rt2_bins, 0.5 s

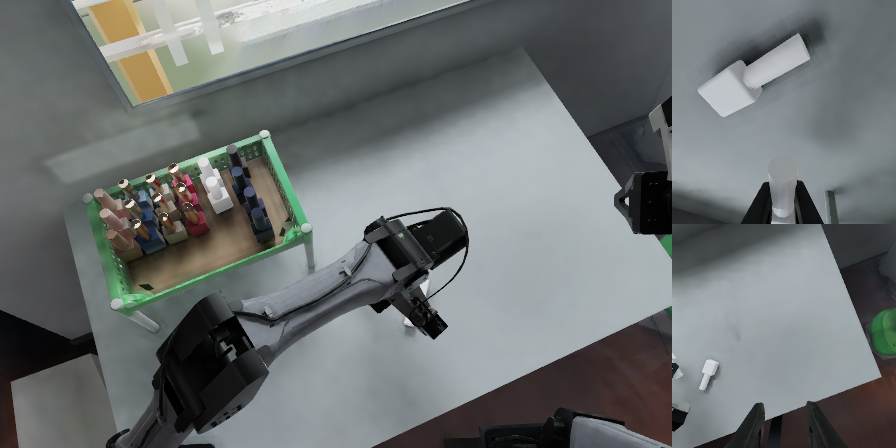R 283 -355 321, 48 1 -88, 0 -100 -2, 32. L 270 -65 71, 21 0 -98, -63 77 -14, 17. Camera 31 23 878, 39 -2 -92, -5 -100 0

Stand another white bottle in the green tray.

0 128 128 128 128 128 128 166 109 150 159 82 116 185 253
